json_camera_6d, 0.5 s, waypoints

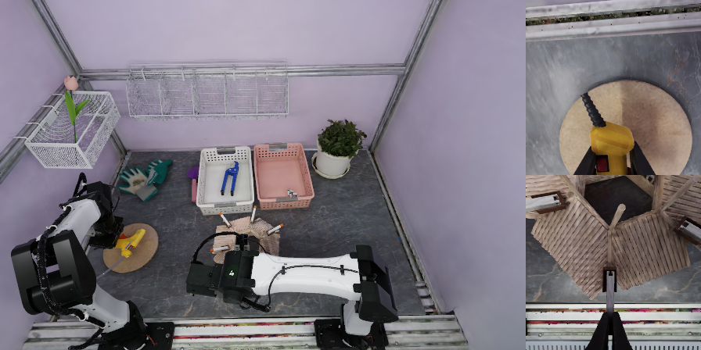R -55 287 709, -1 34 94, 100 1 1, 6. L -498 222 870, -27 61 75, 4 -77 64, 29. Camera 874, 0 -64 -77
{"right": {"position": [-0.055, 0.287, 0.709], "rotation": [0.008, -0.942, 0.336, 1.000, 0.013, 0.010], "gripper": 0.006}, "left": {"position": [-0.498, 0.222, 0.870], "rotation": [-0.962, -0.204, -0.183, 0.041, -0.768, 0.639], "gripper": 0.029}}

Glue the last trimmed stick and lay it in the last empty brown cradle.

{"right": {"position": [-0.056, 0.291, 0.713], "rotation": [0.007, -0.941, 0.337, 1.000, 0.010, 0.007], "gripper": 0.028}, "left": {"position": [-0.498, 0.221, 0.870], "rotation": [-0.962, -0.204, -0.179, 0.042, -0.764, 0.644], "gripper": 0.000}}
